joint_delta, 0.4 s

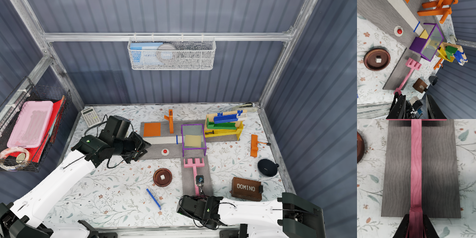R joints 72 72 31 -34 32 65, 146 -127 56, 56 4 -83, 4 -100 -2, 14. L joints -32 79 76 -49 13 -77, 285 81 258, 40 -52 -75, 51 -55 66, 25. Camera -113 -45 925, 63 0 -78, -2 -100 -1

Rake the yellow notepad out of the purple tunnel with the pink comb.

R498495497500511500486 L500500500500500500501
